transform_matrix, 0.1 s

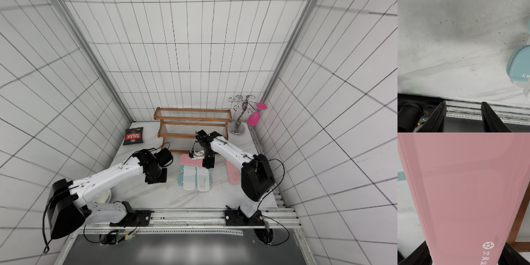R 279 -120 113, 2 0 -100, 99 -10 2, 72. L 162 157 121, -2 4 -100, 10 -99 -4, 44. Camera -55 -59 791, 65 0 -76, 0 -100 0
right matrix: 0.101 0.995 0.017 0.279 0.995 -0.101 0.000 -0.120 0.002 0.017 -1.000 0.113; gripper: 0.072
left matrix: 0.994 0.104 -0.022 0.162 0.105 -0.994 0.041 0.157 -0.018 -0.043 -0.999 0.121; gripper: 0.044

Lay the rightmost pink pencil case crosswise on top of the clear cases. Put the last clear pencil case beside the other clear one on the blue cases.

right matrix: -0.011 1.000 0.002 0.281 1.000 0.011 -0.005 -0.112 -0.005 0.002 -1.000 0.091; gripper: 0.031
left matrix: 0.996 0.086 -0.020 0.143 0.088 -0.992 0.092 0.237 -0.012 -0.094 -0.996 0.119; gripper: 0.043
